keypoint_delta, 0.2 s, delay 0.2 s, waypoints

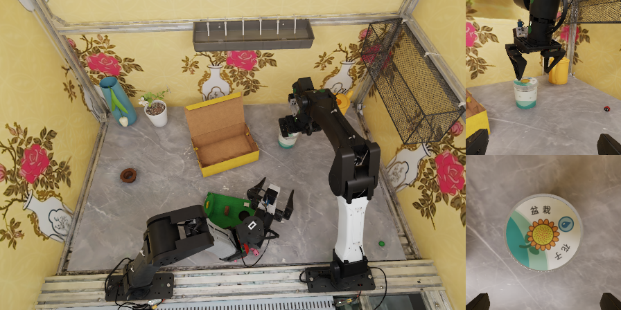R 219 787 617, -5 96 28, 98 -1 19, 88. L 125 756 373, 46 -7 89, 89 1 -46, 87. Camera 919, -1 84 55, 100 2 0

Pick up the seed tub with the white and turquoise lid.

R496529517495499500504499501 L501500501503503497496499501
